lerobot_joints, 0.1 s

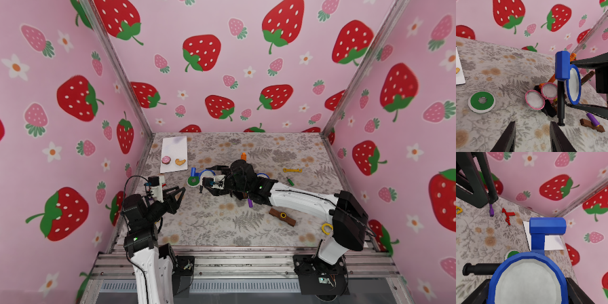R joints 57 97 72 4 -8 -43, 273 143 240, 40 84 -36, 79 -12 60, 69. L joints 24 27 28 -24 54 -7, 225 256 229, 81 -53 -24, -40 -81 43, 35. Camera -118 62 886, 63 0 -78, -1 -100 -1
{"right_j1.pos": 56.9, "right_j2.pos": 97.3, "right_j3.pos": 71.8, "right_j4.pos": 4.0, "right_j5.pos": -8.0, "right_j6.pos": -43.3, "right_grip.pos": 72, "left_j1.pos": 23.5, "left_j2.pos": 27.1, "left_j3.pos": 27.7, "left_j4.pos": -24.5, "left_j5.pos": 53.7, "left_j6.pos": -6.8, "left_grip.pos": 37}

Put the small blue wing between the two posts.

{"right_j1.pos": 52.5, "right_j2.pos": 94.0, "right_j3.pos": 72.3, "right_j4.pos": 3.1, "right_j5.pos": -18.0, "right_j6.pos": -39.0, "right_grip.pos": 29, "left_j1.pos": 23.5, "left_j2.pos": 27.1, "left_j3.pos": 27.7, "left_j4.pos": -24.5, "left_j5.pos": 53.7, "left_j6.pos": -6.8, "left_grip.pos": 37}
